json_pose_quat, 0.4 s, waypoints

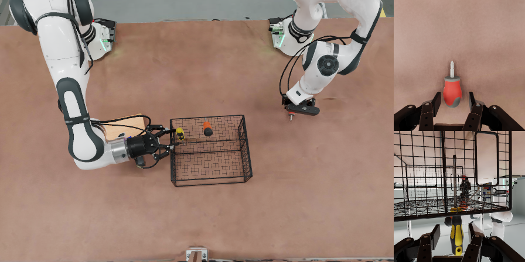R 559 -63 194, -26 96 -7, -96 -26 2, 52. L 360 461 25, -6 1 -100, -21 -98 0, 52. Camera 858 30 1040, -36 -1 -93, 1 100 -2
{"right": {"position": [0.559, -0.063, 0.194], "rotation": [0.407, -0.577, 0.450, 0.546], "gripper": 0.052}, "left": {"position": [0.360, 0.461, 0.025], "rotation": [0.003, -0.994, 0.108, 0.031], "gripper": 0.052}}

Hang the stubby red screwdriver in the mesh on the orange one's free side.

{"right": {"position": [0.566, -0.106, 0.221], "rotation": [0.404, -0.577, 0.447, 0.550]}, "left": {"position": [0.368, 0.462, 0.013], "rotation": [0.002, -0.993, 0.109, 0.037], "gripper": 0.047}}
